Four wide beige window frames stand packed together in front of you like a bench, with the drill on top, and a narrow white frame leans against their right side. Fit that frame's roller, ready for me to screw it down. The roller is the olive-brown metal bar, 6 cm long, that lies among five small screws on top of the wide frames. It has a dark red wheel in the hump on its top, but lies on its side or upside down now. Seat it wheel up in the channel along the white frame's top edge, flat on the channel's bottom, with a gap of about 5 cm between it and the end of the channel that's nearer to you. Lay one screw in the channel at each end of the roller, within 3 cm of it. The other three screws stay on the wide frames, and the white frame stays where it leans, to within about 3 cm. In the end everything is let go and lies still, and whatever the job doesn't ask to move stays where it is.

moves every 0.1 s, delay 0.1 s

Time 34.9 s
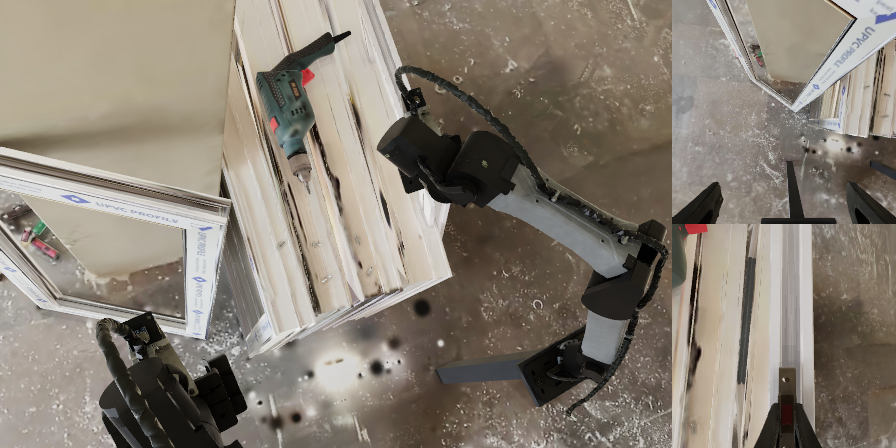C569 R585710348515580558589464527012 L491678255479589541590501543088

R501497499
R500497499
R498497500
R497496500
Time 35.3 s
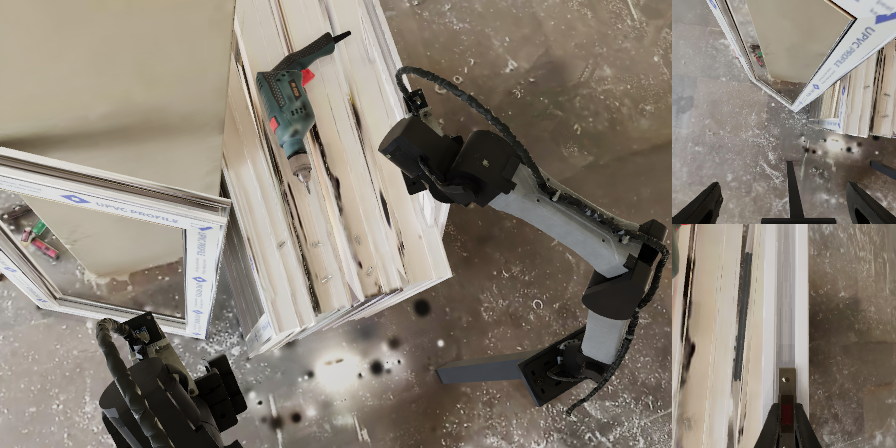C569 R586710347516580557589463527012 L491678255479589541590501543088

R497496500
R497496500
R497496500
R497497501
R498498501
R498498501
R498498501
R497498501
R498500502
R499502502
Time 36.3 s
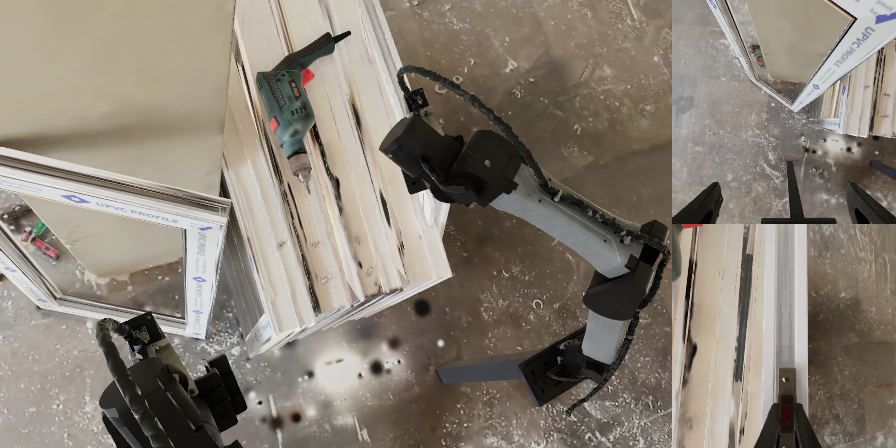C569 R586709347516580557589463527012 L491678255479589541590501543088

R501505502
R502508502
R502508500
R500506500
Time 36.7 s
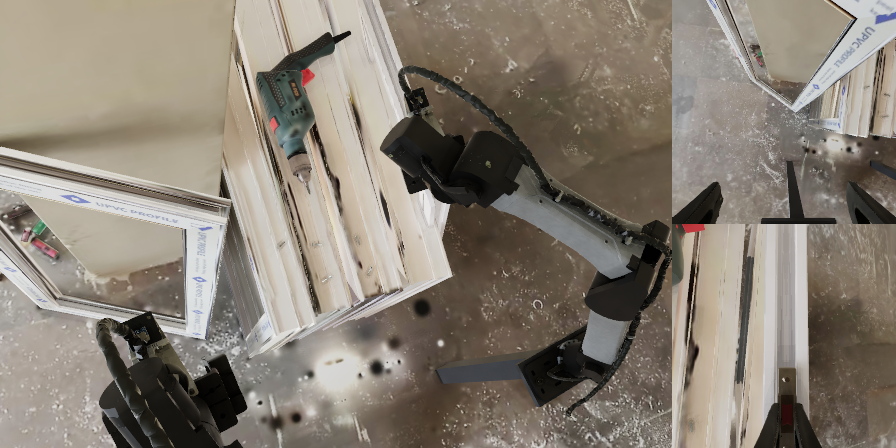C569 R586710347515580558589464527012 L491678255479589541590501543088

R500505500
R501505500
R501505500
R501505500
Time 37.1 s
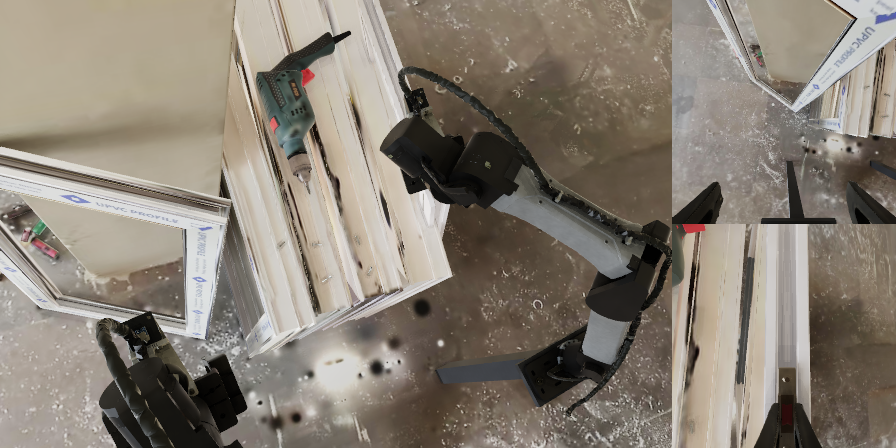C569 R586710347514580558590464527012 L491678255479589541590501543088

R501504500
R501503500
R500503500
R500502500
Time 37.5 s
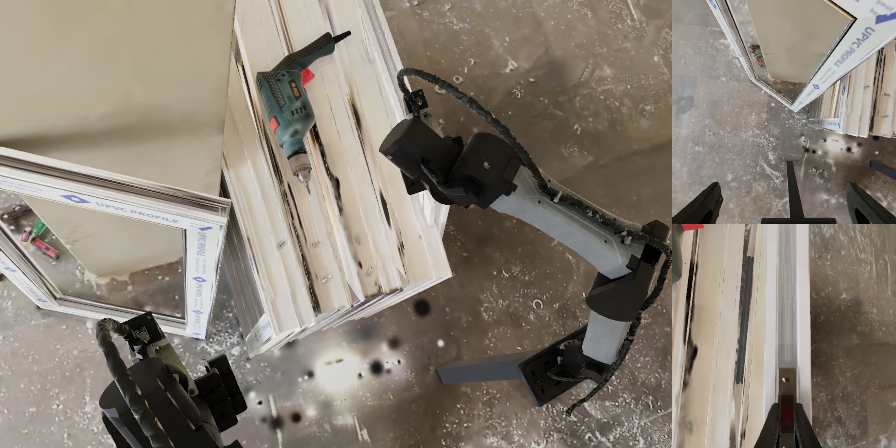C569 R586710347515580558589464527012 L491678255479589541590501543088

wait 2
R500501500499501500514
R500501500499501500511
R500501500499500499509
hold
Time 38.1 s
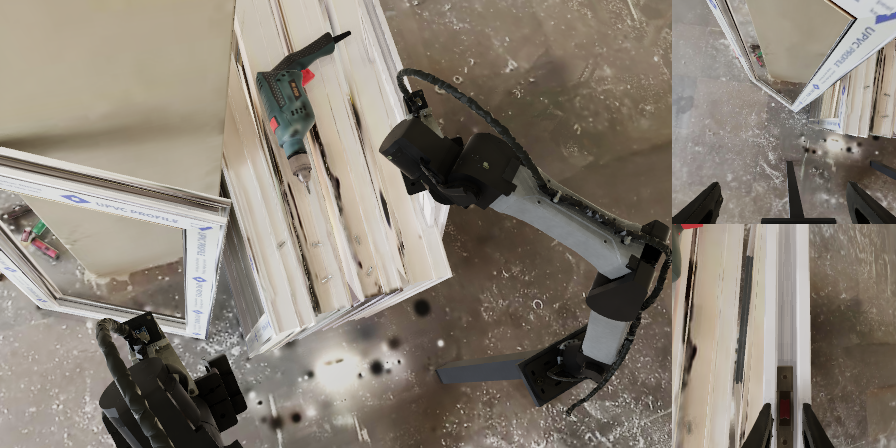C569 R586711347515580558589464527022 L491678255479589541590501543088

hold
R499502500
R499504500
R499505500
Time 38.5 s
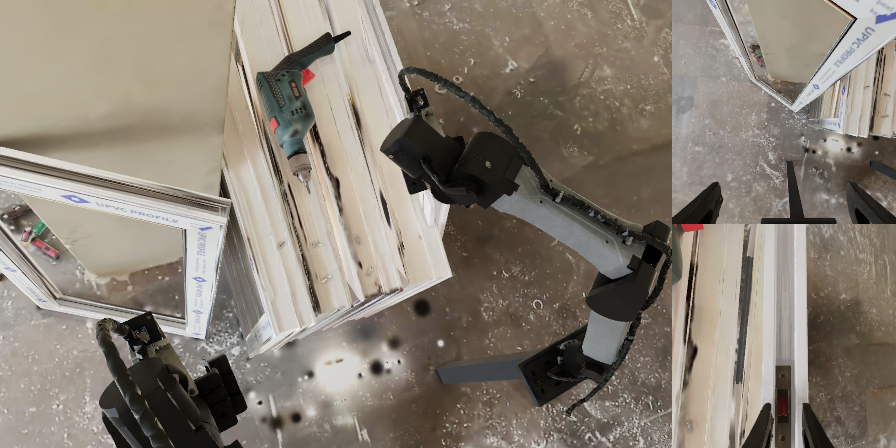C569 R586710347515580558589464527022 L491678255479589541590501543088

R499505500
R499505500
R499504500
hold
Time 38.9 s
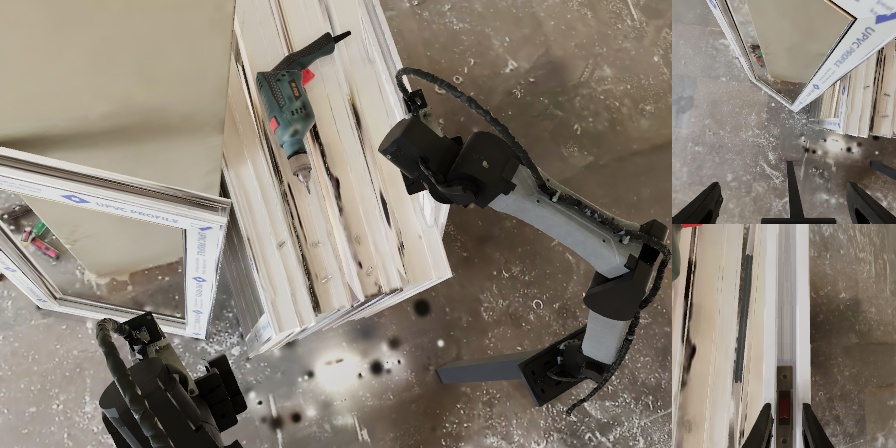C569 R586711347516580558589463527022 L491678255479589541590501543088

hold
hold
R492495495500500503500
R485491491499499505500
R476498484496499508500
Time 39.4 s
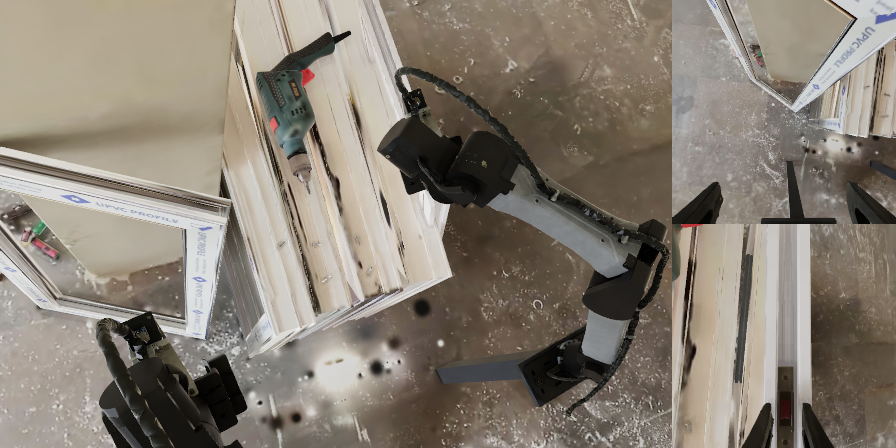C569 R585710348515580558589463527022 L491678255479589541590501543088

R469509475493498510500
R470518472491498510500
R472527471488498510500
R473532472486499511500
